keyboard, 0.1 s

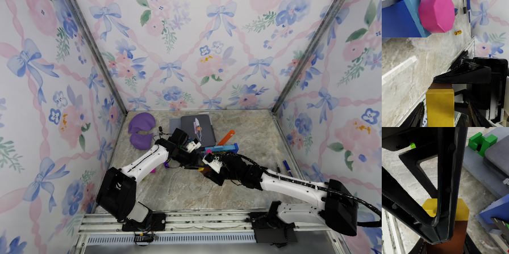R 81 752 310, -70 65 30, 48 12 87, 36. L 49 720 327, 80 58 -17, 54 -81 -21, 53. Camera 900, 0 78 62, 100 0 0

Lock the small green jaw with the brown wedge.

R> x14
